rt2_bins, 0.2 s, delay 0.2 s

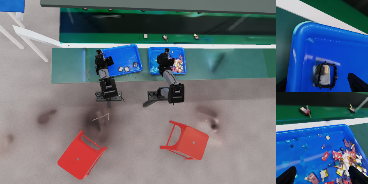R 310 -270 92, 66 -44 -61, -31 -90 31, 92. L 303 237 33, 65 -18 -74, 19 -90 39, 92. Camera -247 203 1511, 18 -15 -97, -3 -99 14

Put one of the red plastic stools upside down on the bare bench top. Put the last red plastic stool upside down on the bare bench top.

0 122 108 125 132 120 110 0 128 139 134 128 127 128 0
